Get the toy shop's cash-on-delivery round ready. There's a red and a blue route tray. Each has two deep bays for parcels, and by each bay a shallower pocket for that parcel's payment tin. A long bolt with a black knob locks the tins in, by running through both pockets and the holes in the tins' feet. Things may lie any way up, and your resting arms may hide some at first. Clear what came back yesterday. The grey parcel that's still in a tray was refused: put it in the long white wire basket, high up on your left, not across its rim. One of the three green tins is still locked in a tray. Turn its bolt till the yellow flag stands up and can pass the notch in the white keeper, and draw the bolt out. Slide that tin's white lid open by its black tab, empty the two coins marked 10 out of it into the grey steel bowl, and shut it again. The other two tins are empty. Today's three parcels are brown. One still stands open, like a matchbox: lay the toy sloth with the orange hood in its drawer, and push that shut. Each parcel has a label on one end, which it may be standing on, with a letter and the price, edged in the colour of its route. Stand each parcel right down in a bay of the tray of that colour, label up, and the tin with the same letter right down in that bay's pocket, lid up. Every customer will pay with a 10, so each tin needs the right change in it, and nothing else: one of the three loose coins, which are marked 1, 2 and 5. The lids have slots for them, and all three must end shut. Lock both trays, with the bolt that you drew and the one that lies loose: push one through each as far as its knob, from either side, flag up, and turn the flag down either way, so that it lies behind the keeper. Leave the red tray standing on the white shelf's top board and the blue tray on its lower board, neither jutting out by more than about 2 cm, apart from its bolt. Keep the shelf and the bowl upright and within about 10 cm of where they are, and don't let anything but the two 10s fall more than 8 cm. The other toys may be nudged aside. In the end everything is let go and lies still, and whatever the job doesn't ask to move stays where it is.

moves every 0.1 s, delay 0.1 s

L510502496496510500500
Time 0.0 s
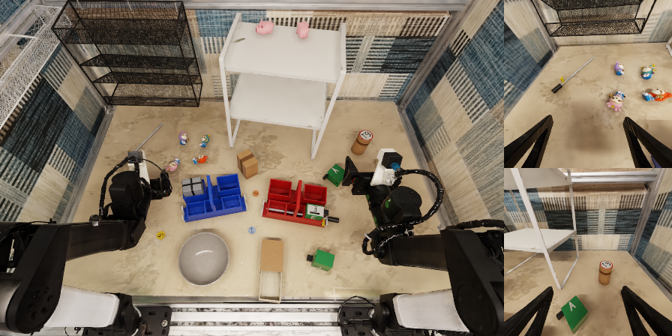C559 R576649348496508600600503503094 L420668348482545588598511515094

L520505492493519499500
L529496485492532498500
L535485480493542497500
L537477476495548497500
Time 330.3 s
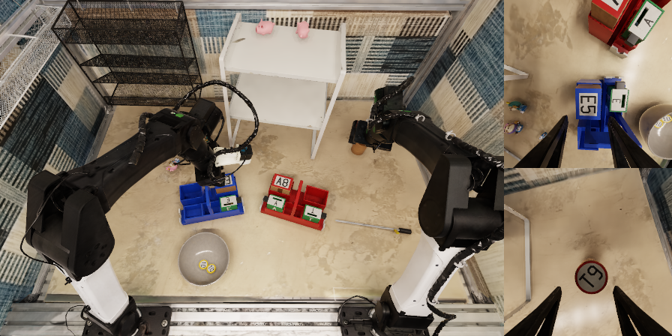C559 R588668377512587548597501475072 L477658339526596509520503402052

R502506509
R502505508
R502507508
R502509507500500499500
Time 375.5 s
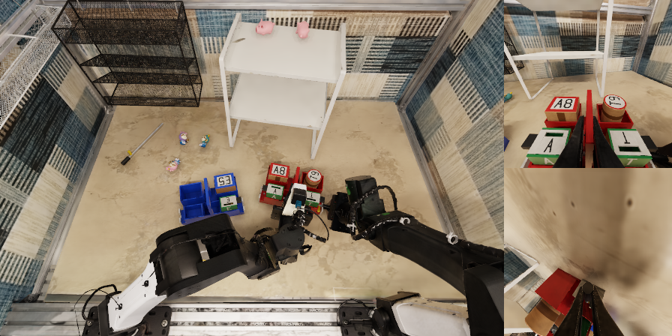C559 R556682326481581556481553417013 L529662335519502598598503481009

R502478523537501495490 L505502506501502496493
R502480517534501496490 L506503504501502496493
R502482513531501496490 L506503503502502495493
R502486510522501496490 L506503502502503495493
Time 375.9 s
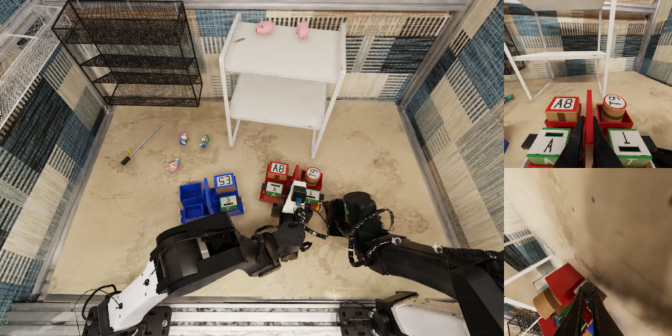C559 R556682328484565575484573434013 L529662336518503598598504482009

R503488507515500497490 L506503501502503495493
R503491504509500498490 L506503501501503495493
R503494501506500498490 L506502500501503496493
R502497499505500498490 L506502500501503496493
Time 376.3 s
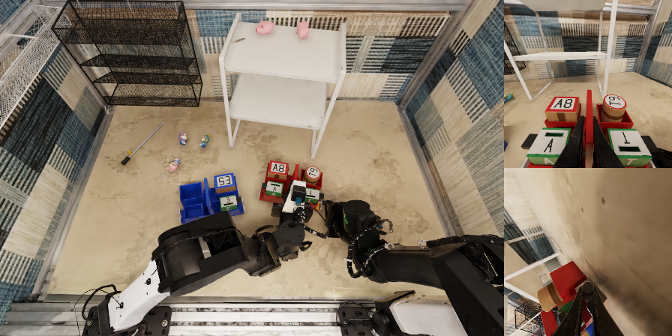C559 R556682329486560579485578439013 L529662336518502598598503482009

R502500497504500498490 L506502500501503496493
R502501497503499499490 L506502500501503496493
R502501497 L506502500501503497493
R502501496 L506502500500503497493
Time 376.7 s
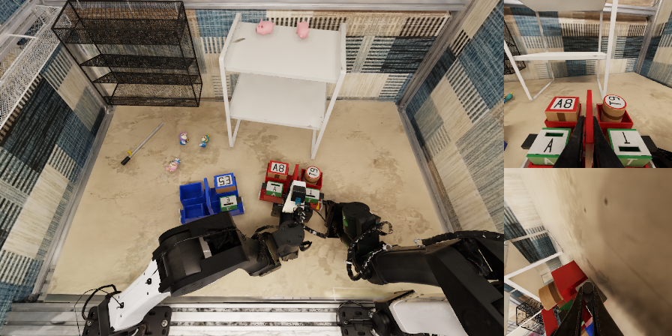C559 R556681329487557581486580441013 L529662336518501598598503482009

R502501496 L506502500500503497493
R502501496 L506502500500503497493
R502501496 L505502500500503497493
R502501496 L506502500500503497493
R501501496 L505502500500503497493
R501501497 L505502500500503497493
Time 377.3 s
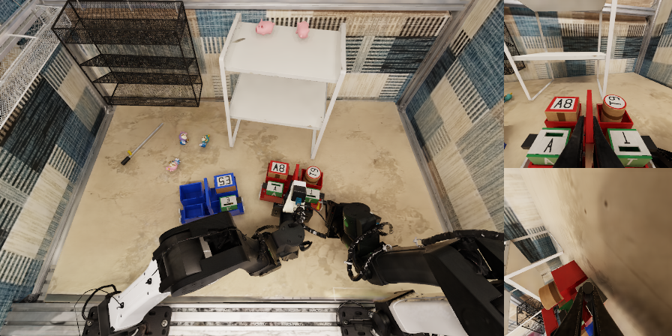C559 R557681329487557581486580442013 L530662336518501598598503482009

R500502497 L503502500500502497493
R499502498 L503501500500502498493
R498502498 L502501500
R497502498 L502501500
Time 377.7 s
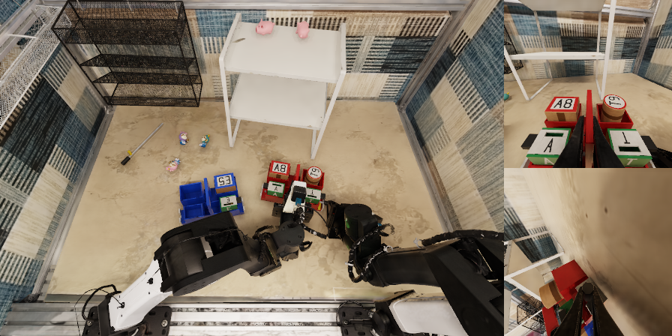C559 R557681328487556582487581442013 L530662336519501598598501481009

R498502498
R498502498
R498502498
R497502498
R498502498
R498502498
R498502498
R497502498
R497502498498499500518
R498502498498499500518
R498501499499499500514
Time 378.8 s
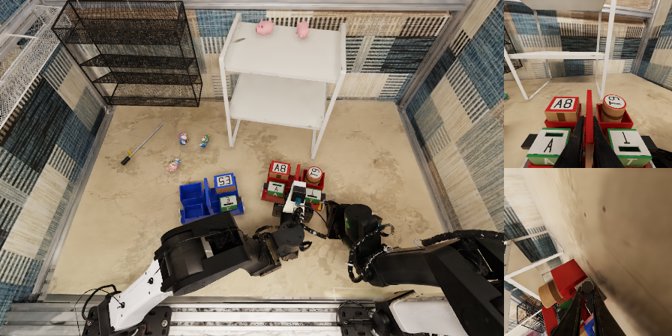C559 R555683327483558579488579440029 L531663336521501598598500479009

R505496504502503499500 L498500500
R506499499500503498500 L498500500
R508501494498503497500 L498500500
R511501486495504496500 L498500500
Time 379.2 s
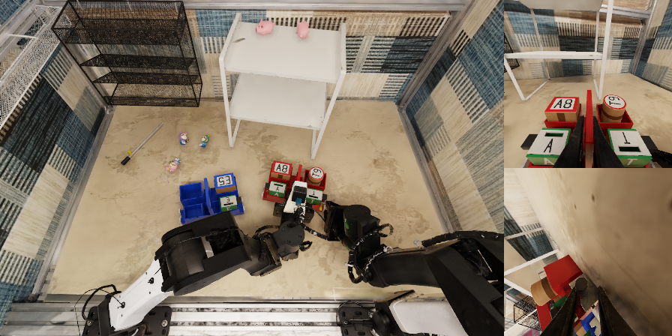C559 R556683327484559579488578439029 L531663336522501598598500478009

R513501478493504495500 L497500500
R513494473494503495500 L495500501
R517489473496505494500 L493500501500496500493
R515478486503506496500 L493500501500496500493
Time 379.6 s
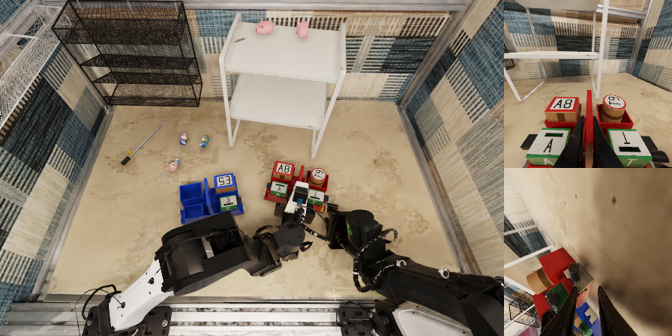C559 R555680318480563575489575434029 L532663336524501597597500476009

R512472498508507498500 L493500502500496500493
R514482503507508497500 L493500501500496500493
R515488507506509496500 L493500501500497500493
R516491509505509496500 L494500501500497500493
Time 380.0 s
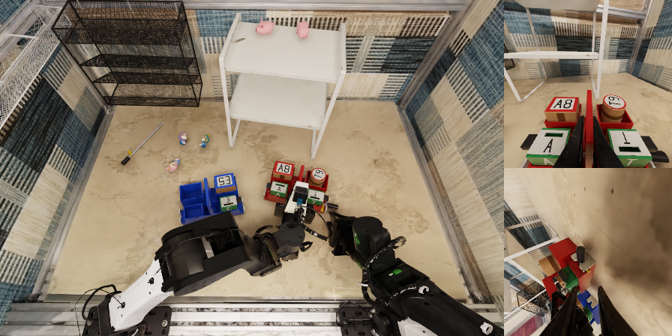C559 R554676315477561576489576436029 L532663336524501597597500476009

R515490511506509496500 L495500501
R514488512507509496500 L495500501
R514486513508509496500 L495500501
R513486513508509497500 L495500501
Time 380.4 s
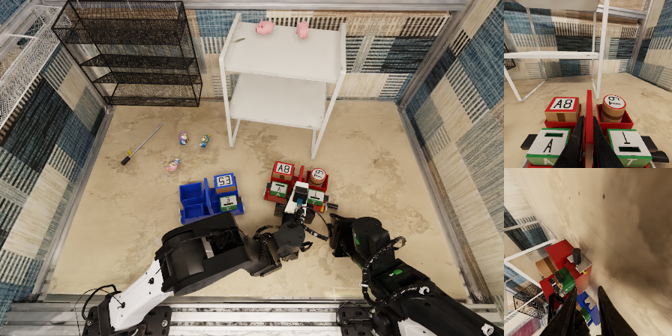C559 R555676314479562575490575435029 L532663336523501597597500477009

R511487512507508497500 L496500501
R508488510506506498500 L496500501
R506490508505504499500 L496500502
R503493506503502500500 L497500501
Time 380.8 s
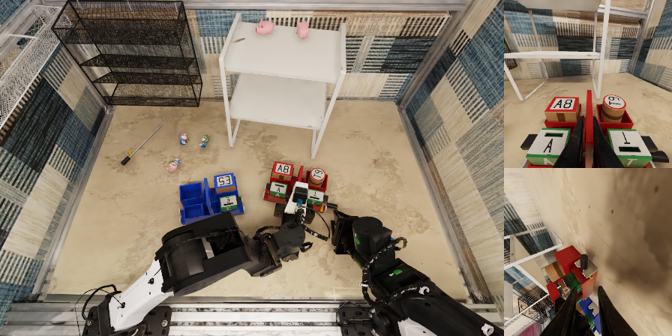C559 R558675316484560579488578439029 L532663336522501597597500478009

R500494504 L497500502
R499497502 L498500502
R499497501 L498500501
hold
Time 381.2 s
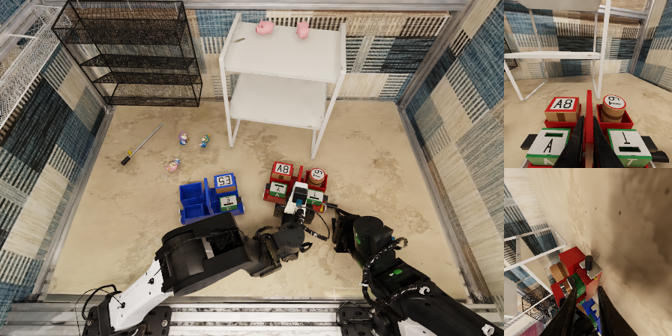C559 R558673317485558580487580441029 L532663336522500597597500478009

hold
hold
R500503499
R500503499
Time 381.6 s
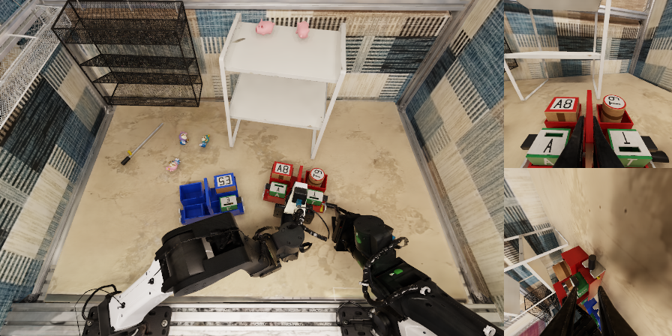C559 R558672318485557581487580442029 L532663336522500597597500478009

R500503498
R499503498
R499503498
R499502499
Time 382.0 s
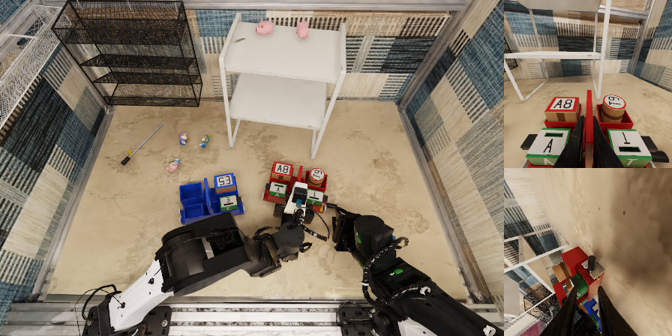C559 R558673318485557581487580441029 L532663336522500597597500478009

R499502499
R499501499 L500498501
L500497501499500502493
L498487501499500503493
L497479502498500504493
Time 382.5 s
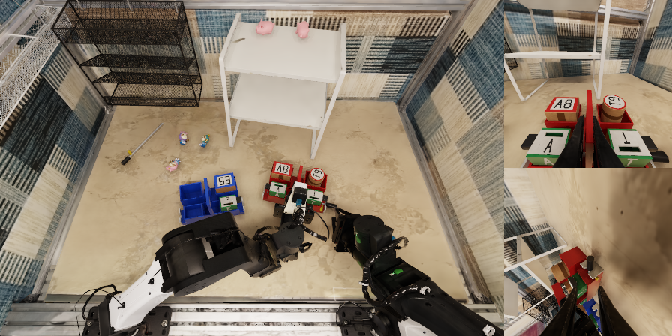C559 R558673317485558580487579440029 L531663336522501598598500478009

L495463504498501504493
L495449506499501505493
L495433509501502504493
L496420510503502501493
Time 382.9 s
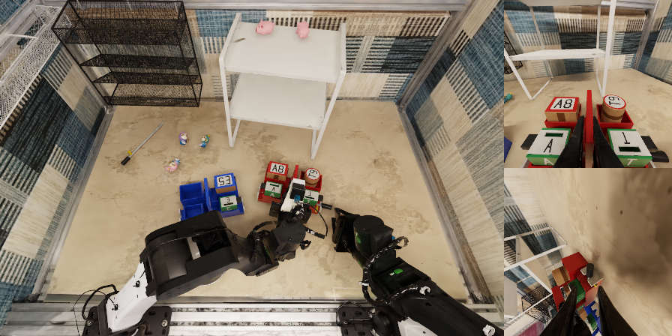C559 R558673317485558580488579440029 L527659336519509598598507480009

L501427507504503497493
L502420506505503495493
L504416505505504495493
L506425505505504495493
